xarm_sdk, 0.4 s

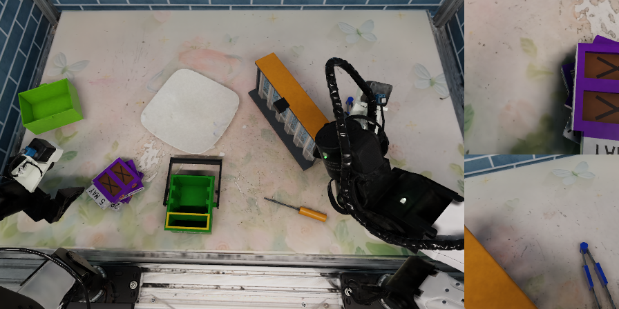R 294 -186 202, 89 -13 -45, -19 -98 -9, 0. L 200 372 100, 57 -33 -75, -58 -81 -8, 86. Camera 14 -2 709, 38 3 -93, 3 -100 -3
right.set_servo_cartesian([293.8, -186.4, 202.3, -168.1, -62.9, -21.5])
right.set_gripper_position(0)
left.set_servo_cartesian([200.4, 372.2, 100.3, -173.9, -41.0, -39.4])
left.set_gripper_position(800)

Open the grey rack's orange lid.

right.set_servo_cartesian([272.9, -144.6, 174.4, -144.6, -69.0, -47.9])
left.set_servo_cartesian([178.6, 366.3, 93.3, -175.9, -41.4, -46.0])
left.set_gripper_position(793)
